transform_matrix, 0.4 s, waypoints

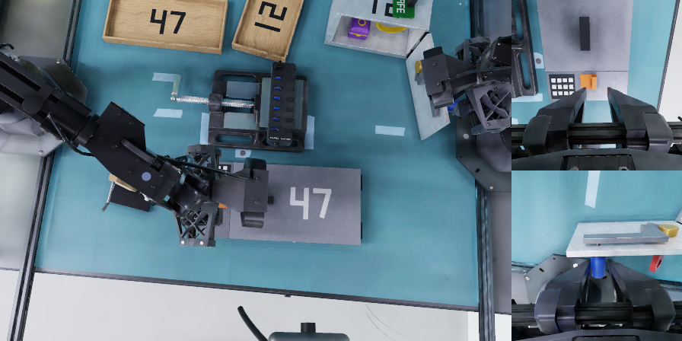R 38 -331 108, 0 0 -100, 98 18 0, 21. L -174 78 107, 1 -26 -96, -100 -3 0, 25. Camera -250 14 790, 20 1 -98, 8 -100 1
right matrix: -0.178 0.984 -0.002 0.038 0.984 0.178 -0.001 -0.331 -0.001 -0.002 -1.000 0.108; gripper: 0.021
left matrix: 0.027 -1.000 0.005 -0.174 -0.964 -0.028 -0.264 0.078 0.264 0.002 -0.965 0.107; gripper: 0.025

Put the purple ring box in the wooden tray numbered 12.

right matrix: -0.179 0.984 -0.002 0.039 0.984 0.179 0.000 -0.331 0.000 -0.002 -1.000 0.111; gripper: 0.034
left matrix: 0.028 -1.000 0.005 -0.173 -0.964 -0.028 -0.264 0.078 0.264 0.003 -0.964 0.108; gripper: 0.024
